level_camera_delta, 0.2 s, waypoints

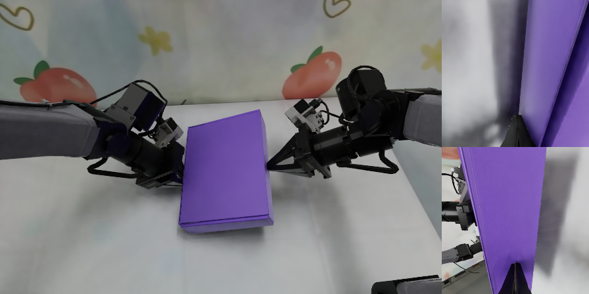R 126 443 239, -77 64 1, 64 77 -1, 0. L -41 526 239, 64 77 -5, 77 -64 3, 0. Camera 541, 5 85 53, 100 -6 0

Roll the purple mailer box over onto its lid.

R484487496497498493500 L506486498503504503500
